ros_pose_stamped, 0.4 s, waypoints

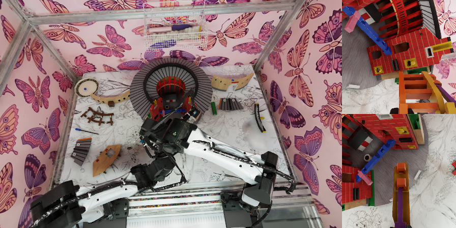R 275 -30 229, 56 -18 -81, -64 -71 -29, 9. L 264 -4 177, 89 -34 -30, 11 -48 87, 6. Camera 25 7 869, 44 -2 -90, -6 -100 -1
right_pose: {position: {x: 0.2749, y: -0.0295, z: 0.2286}, orientation: {x: -0.871, y: 0.380, z: -0.310, w: 0.031}}
right_gripper: {position: 0.0090}
left_pose: {position: {x: 0.2642, y: -0.0038, z: 0.1770}, orientation: {x: 0.744, y: 0.311, z: 0.430, w: 0.407}}
left_gripper: {position: 0.0055}

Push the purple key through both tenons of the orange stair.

right_pose: {position: {x: 0.2720, y: -0.0282, z: 0.2286}, orientation: {x: -0.872, y: 0.386, z: -0.297, w: 0.037}}
right_gripper: {position: 0.0000}
left_pose: {position: {x: 0.2641, y: -0.0051, z: 0.1803}, orientation: {x: 0.739, y: 0.313, z: 0.431, w: 0.412}}
left_gripper: {position: 0.0000}
